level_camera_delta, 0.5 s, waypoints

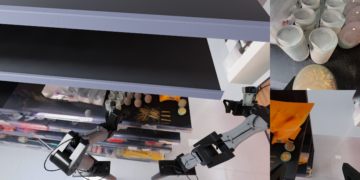R 527 668 380, -2 56 83, 100 3 0, 92. L -131 909 428, -6 61 79, 100 1 7, 51. Camera 981, 1 83 56, 100 -1 0

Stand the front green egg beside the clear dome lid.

R500500500 L431501508499502500495
